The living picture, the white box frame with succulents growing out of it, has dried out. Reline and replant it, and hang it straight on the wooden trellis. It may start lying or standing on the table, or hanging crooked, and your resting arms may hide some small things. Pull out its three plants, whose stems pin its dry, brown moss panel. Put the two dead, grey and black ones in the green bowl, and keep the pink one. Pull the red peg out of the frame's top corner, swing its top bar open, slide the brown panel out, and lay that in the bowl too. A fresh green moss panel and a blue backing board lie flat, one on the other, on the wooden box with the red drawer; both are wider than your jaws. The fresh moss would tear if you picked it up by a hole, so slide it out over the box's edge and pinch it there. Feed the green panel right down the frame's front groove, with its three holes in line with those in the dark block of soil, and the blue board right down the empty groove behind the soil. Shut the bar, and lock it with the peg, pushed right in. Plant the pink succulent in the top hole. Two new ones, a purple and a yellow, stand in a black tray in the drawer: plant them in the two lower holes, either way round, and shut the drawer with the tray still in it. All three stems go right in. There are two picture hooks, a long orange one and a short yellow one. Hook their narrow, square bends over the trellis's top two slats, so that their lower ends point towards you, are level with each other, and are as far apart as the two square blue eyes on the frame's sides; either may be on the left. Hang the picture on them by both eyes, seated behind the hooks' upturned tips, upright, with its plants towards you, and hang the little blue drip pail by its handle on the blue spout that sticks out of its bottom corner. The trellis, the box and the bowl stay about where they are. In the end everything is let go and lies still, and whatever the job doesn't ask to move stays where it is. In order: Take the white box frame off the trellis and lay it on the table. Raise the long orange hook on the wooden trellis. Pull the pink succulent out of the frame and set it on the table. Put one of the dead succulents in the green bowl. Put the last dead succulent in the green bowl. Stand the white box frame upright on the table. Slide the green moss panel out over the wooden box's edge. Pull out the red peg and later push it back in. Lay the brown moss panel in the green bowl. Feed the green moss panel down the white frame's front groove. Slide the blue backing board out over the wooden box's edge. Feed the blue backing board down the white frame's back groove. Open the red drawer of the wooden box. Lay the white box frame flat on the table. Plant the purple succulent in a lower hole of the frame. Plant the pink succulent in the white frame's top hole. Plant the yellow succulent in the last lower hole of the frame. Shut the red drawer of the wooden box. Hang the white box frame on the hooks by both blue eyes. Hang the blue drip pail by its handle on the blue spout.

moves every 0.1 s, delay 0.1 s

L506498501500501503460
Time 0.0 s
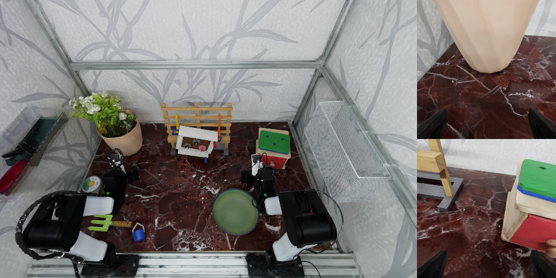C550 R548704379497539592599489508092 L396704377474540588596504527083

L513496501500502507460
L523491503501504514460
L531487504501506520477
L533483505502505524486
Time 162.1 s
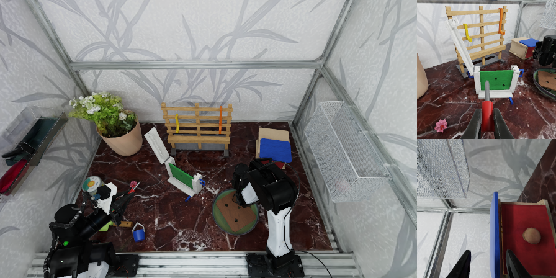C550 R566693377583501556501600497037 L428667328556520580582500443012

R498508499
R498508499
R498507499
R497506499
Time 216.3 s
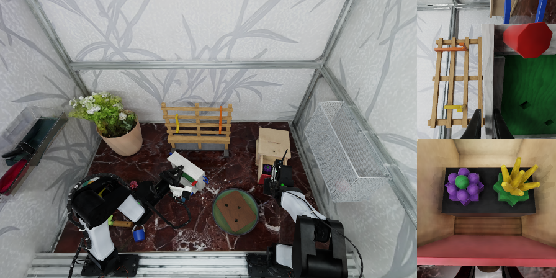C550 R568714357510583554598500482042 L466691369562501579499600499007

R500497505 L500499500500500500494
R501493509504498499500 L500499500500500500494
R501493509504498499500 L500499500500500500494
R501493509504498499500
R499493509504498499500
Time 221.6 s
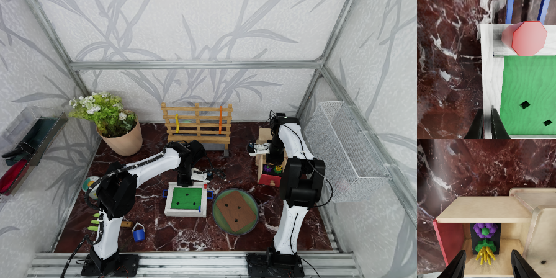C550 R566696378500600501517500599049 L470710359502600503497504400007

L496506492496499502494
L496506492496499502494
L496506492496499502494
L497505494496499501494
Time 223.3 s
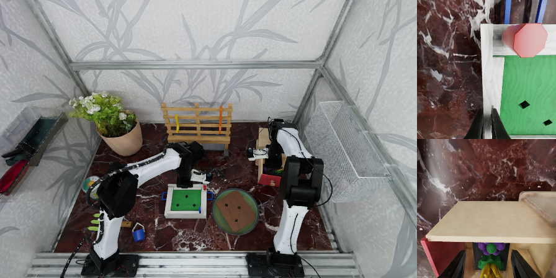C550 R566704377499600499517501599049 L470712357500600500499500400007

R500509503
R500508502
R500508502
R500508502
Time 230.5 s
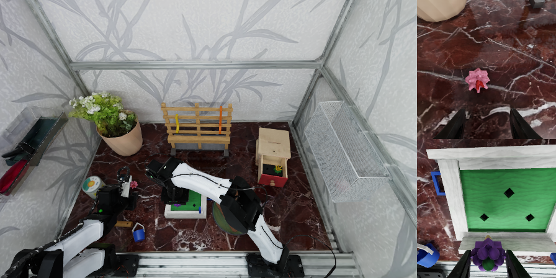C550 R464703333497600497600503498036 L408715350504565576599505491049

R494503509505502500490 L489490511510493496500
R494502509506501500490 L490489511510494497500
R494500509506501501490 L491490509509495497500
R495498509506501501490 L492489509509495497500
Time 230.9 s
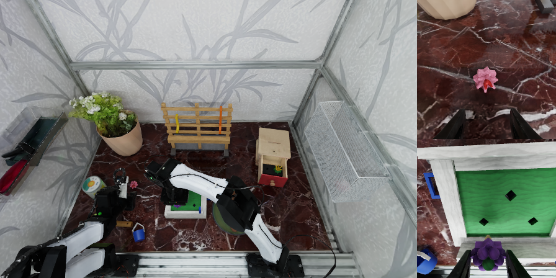C550 R464705333499600496600501498036 L406716350501562578600502497049

R495496509506501502490 L494489510508496498500
R495496509506501502490 L496489509507498498500
R495496509506501502490 L497489509506498499500
R495496509506501501490 L497489508506499499500
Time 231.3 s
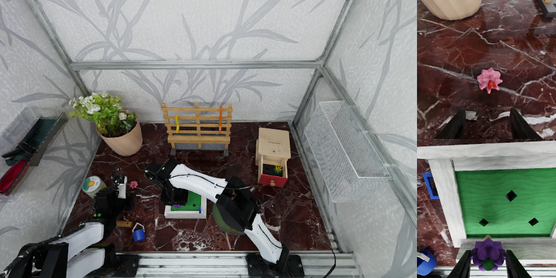C550 R464705334499600498600501497036 L405716351500561579600501499049

R496496508505501501490 L498489508506499499500
R497496506504501501490 L498489507506499500500
R498498503 L498491506505499500500
L499494504503500500500
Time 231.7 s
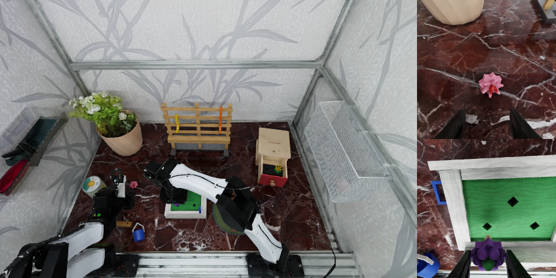C550 R463704335498600502600502496036 L405714352500558581600501500049

L499496502
hold
hold
hold
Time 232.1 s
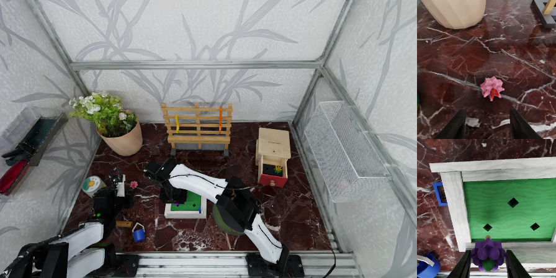C550 R463704335498600502600502496036 L404713353500557582600501500049

R500502500
R499505500499500499490
R499508500
R499510500
R499513500498500498490
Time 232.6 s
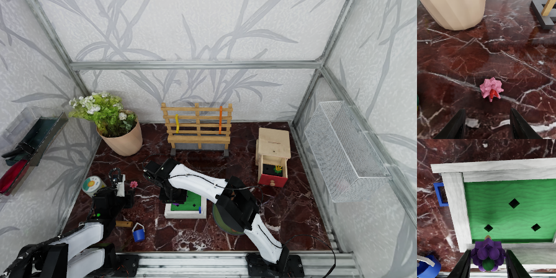C550 R462705336498600502600502496036 L405713353500557582600500500049

R499511500
R500509500
R500505500
R500502500
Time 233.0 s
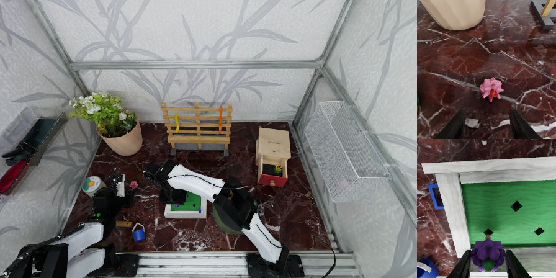C550 R462707336500600501600501496036 L405713353500557582600500500049

R500502500
R500502500
R500502500
R500502499
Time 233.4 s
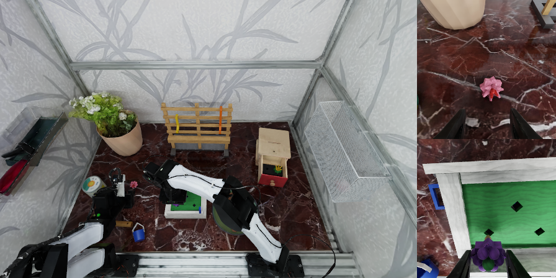C550 R462707336500600501600501496036 L405713353500557582600500500049

hold
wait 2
R501503500499500499490
R500506500
R500510500499500498490
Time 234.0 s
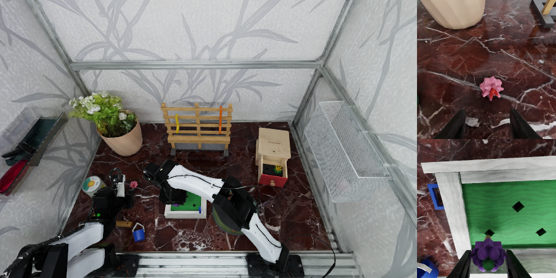C550 R462708336500600500600500496036 L405713353500557582600500500049

R500511500499500497490
R500511501
R499510501499500498490
R499509500
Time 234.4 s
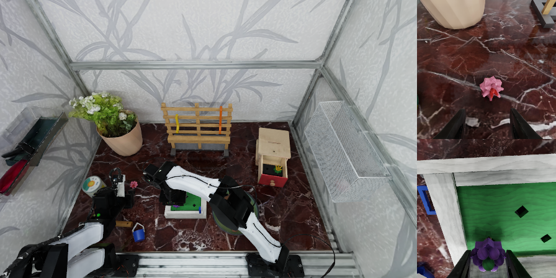C550 R462712336503600499600497496036 L405713353500557582600500500049

R499507501499499499490
R499509500499499498490
R499512500
R499513500
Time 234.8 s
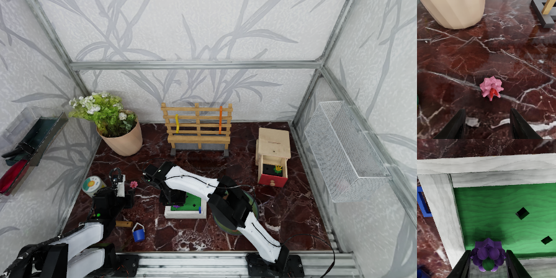C550 R462713336504600498600496496036 L405713353500557582600500500049

R499511500
R499505500
R499505500
R499505500
R499505500
R499505500
R499505500
R499505500
R499505500
R499505500
R499505500
R499505500
R499505500
R499505500500500500514
R499504500500500500511
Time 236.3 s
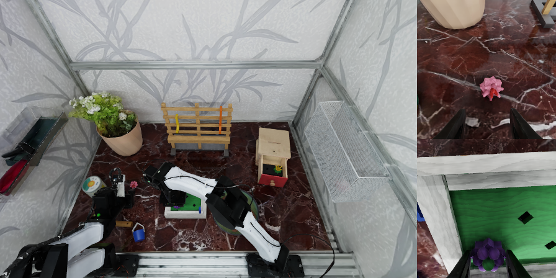C550 R462714336505600498600495496037 L405713353500557582600500500049

R499504500500500500510
R499502500
R499502500
R499502500
R499502500
R499502500
R499496500500500501500 L502500501500497500500
R499489500501500503500 L504500501500495500500
R499479500502500505500 L506501501500488500500
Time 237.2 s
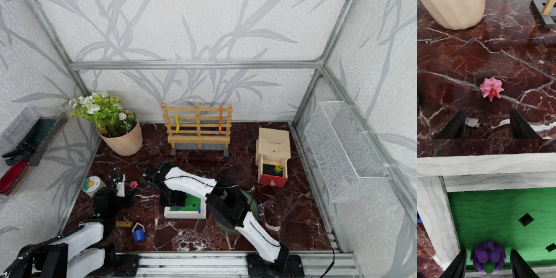C550 R462715336505600498600495496047 L405713353499557582600501500049

R499470500503500506500 L507501501500482499500
R499466500504500507500 L504503502499477499500
R499461500504500508500 L498503503500473499500
R509459504504497507500 L489510509500476500500
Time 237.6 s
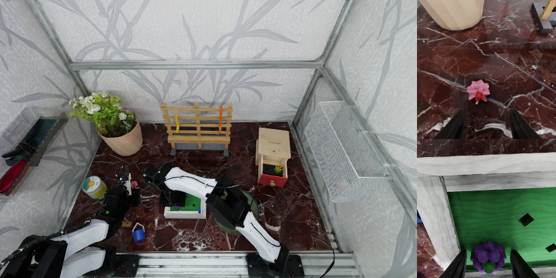C550 R462714336503600499600497497047 L411713355489557581599500514049

R519458508504494507500 L482517514500481500500
R533459512503490505500 L482516514500487500500
R543460515502487503500 L486508515503492500500
R546462518502485502500 L493499515506495499500
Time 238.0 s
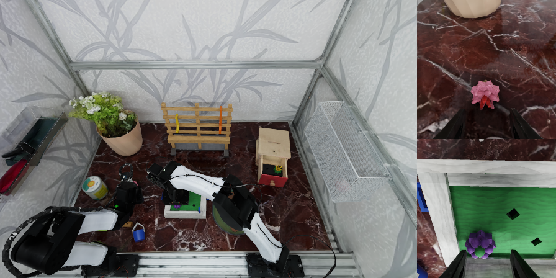C550 R468709338500600499600500504047 L408719358479561577597503524049

R546463516502483502500 L495499513505497500500
R546463513502482502500 L496501509503498500500
R547464511502481502500 L496502507
R548464512502481502500 L497503504
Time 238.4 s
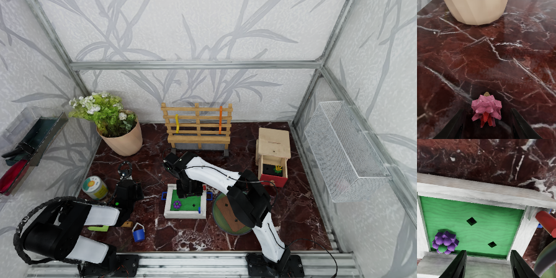C550 R481705344499600499598501518047 L407718362478558579596500527049

R550465511502480502500 L498503501
R550466510502480501500 L499503499
R550467508502480501500 L499503499
R550467507501479500500 L499504498
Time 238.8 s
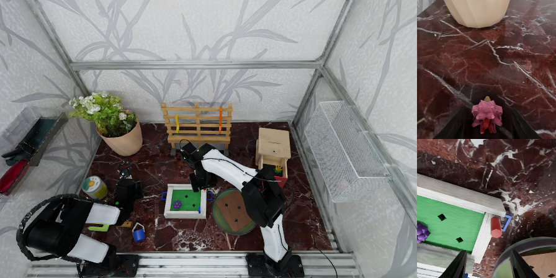C550 R494701350498600500594502533047 L407718362478557579596500527049

R550468506501479500500 L499504498
R551469506501479500500 L499504498
R552470504501479500500 L499504498
R552470503501479499500 L499503498
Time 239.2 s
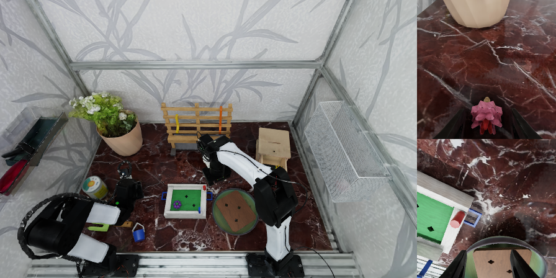C550 R507697355497600500587502549047 L407719363478557579596500527049

R551471502501479499500 L499502498
R551472502500479499500 L499502498
R551472502500479499500 L499502498
R551472503501479499500 L499502498
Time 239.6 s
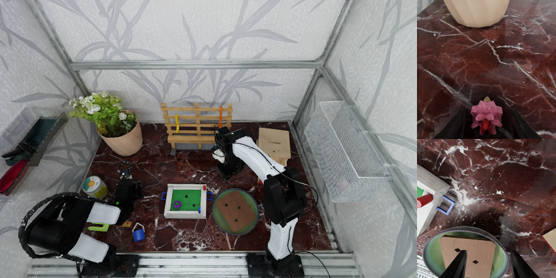C550 R524695360498600498577503564047 L407719363478557579596500527049

R549471504502478500500 L499502498
R547470505503478500500 L499502498
R547470505503478500500 L499502498
R547471505503478500500 L499501498
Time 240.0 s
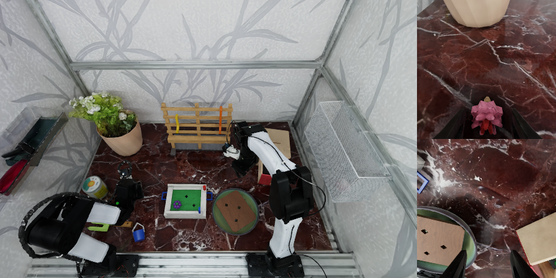C550 R536693364498600498566503575047 L407719362478557579596500527049

R547474504502478499500
R547477504501478499500
R546481503500478499500
R546486503498478498500
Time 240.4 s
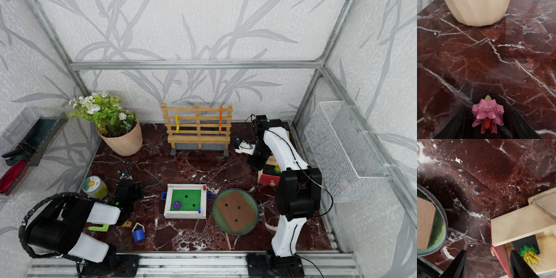C550 R551689370497600502552500585047 L406719362478557579596501527049

R545492502498478498500
R544496502498479498500
R541498501498480499500
R528494499499485499500
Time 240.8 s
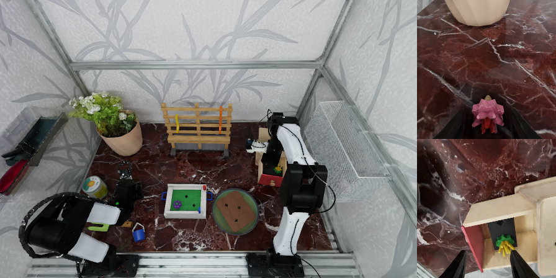C550 R565691373498600500537501593047 L406719362478557579596501527049

R522496499500487499500
R518496499500488500500
R519498499500490500500
R517498498499492500500
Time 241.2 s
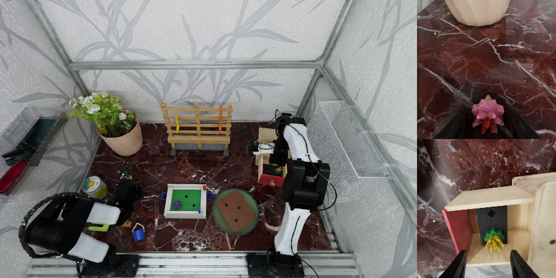C550 R571695375498600499525501597047 L406719362478557579596501527049

R516496497500494500500
R512494497500495500500
R510493497500495500500
R509494496500496500500
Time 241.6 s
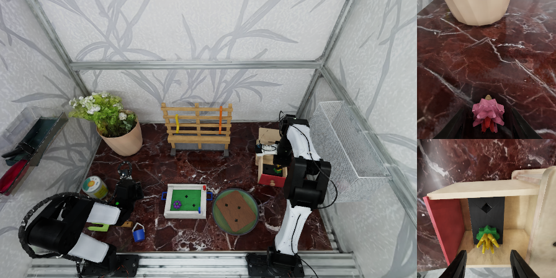C550 R574697377498600500520501598047 L406719362478557579596501527049

R508493495
R508492494
R508494493499498500500
R507494492
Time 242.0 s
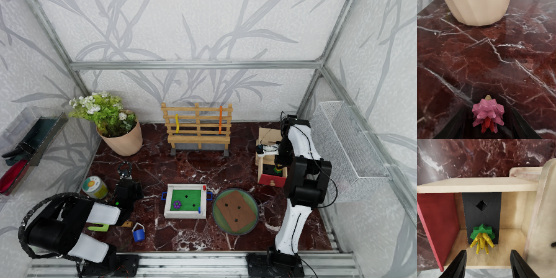C550 R576698378499600502518499598047 L406719362478557579596501527049

R506494491
R504493490
R503491490
R503490489
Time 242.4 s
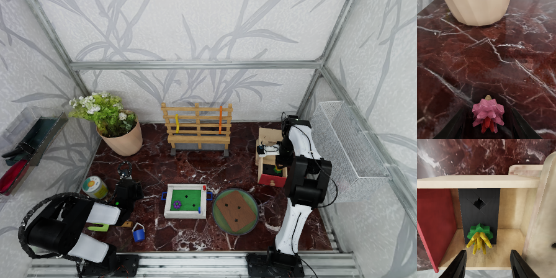C550 R577699378499600502517499599047 L406719362478557579596501527049

R503490489
R502491489
R501491492
R500491495
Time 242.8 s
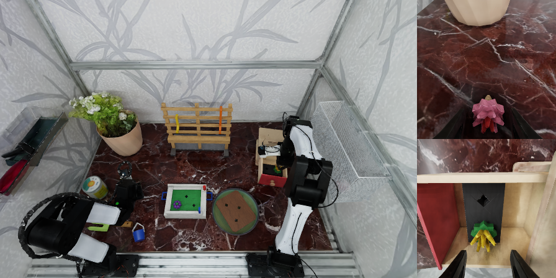C550 R577699376498600498518502598047 L406719362478557579596501527049

R500491498
R500491500
R500491502
R501493502
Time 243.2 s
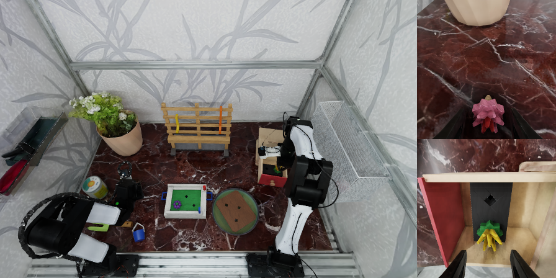C550 R577697375498600498517502598047 L406719362478557579596501527049

R501496502
hold
R500501502
R500502501
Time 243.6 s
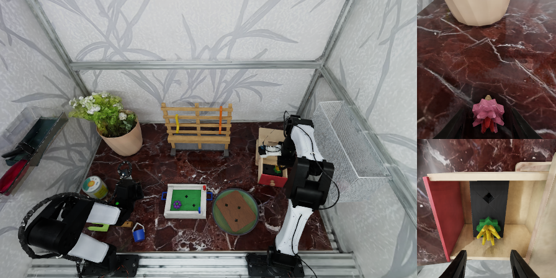C550 R577696375499600500517500598047 L406719362478557579596501527049

R500502501
R500502501
R500502501
R500502501
R500502501
R500502501
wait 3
L501500500500500500460
L500500500500500500460
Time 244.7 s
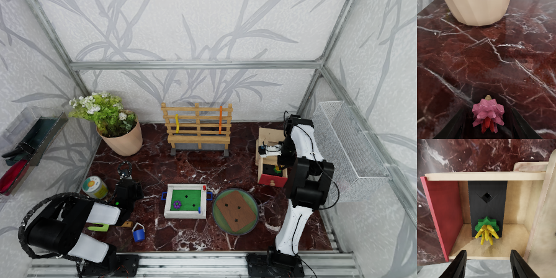C550 R577696376499600500517500598047 L406719362477557579596501527034

L501500500500500500467
L501500500500500500467
L501500500500500500467
hold
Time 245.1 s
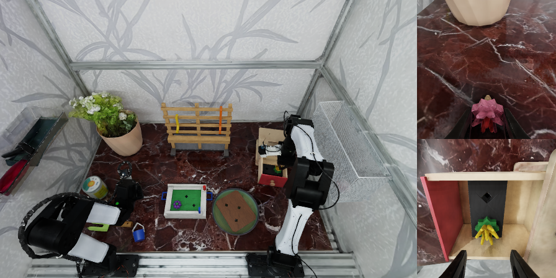C550 R577696376499600500517500598047 L406719362477557579596501527034

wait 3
L500491500
L500481500
L508468499497501499490
L517461499494502499490
L529468495488504498490
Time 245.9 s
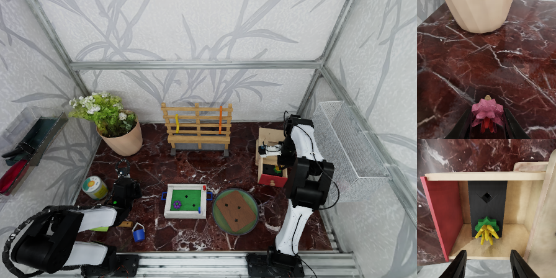C550 R577696376499600500517500598047 L410707363480555581597499525034

L535482486481504498490
L533497479476503498490
L532500476475503499490
L532497477476502499490
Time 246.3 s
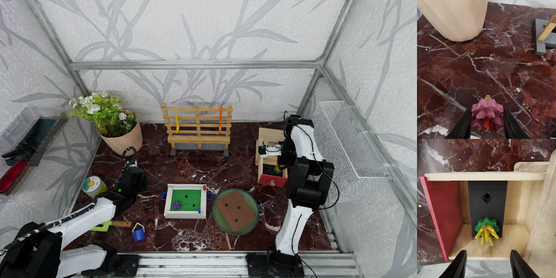C550 R577696376499600500517501598047 L421700361486566574598500519034

L532497479478502498490
L534498480477502498490
L536500478477503497490
L534499480478503497490
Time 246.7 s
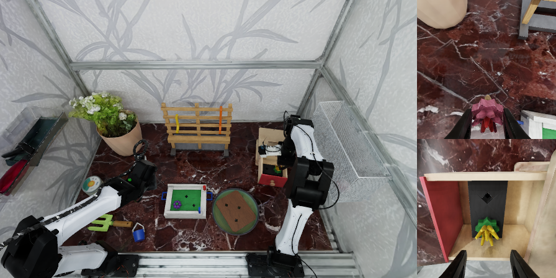C550 R577697376499600500517501598047 L434696357491580560599501514034

L536500479478503497490
L538501478477503497490
L536502479479504497490
L537503478478504497490
